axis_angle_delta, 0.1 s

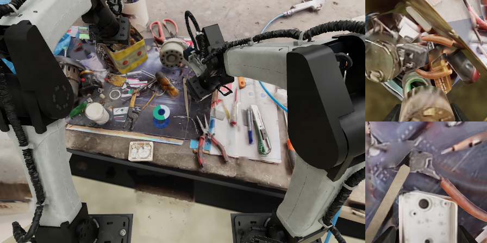R 414 -62 14, 29 20 -94, 57 -82 0, 63. L 546 196 94, 37 -2 -93, -7 -100 -1, 50. Camera 55 -4 558, 41 0 -91, -1 -100 0

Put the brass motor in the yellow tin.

right gripper: 6.2
left position: 0.4 -0.1 0.9; rotation: -0.24 -0.95 0.18 2.1; gripper: 4.6
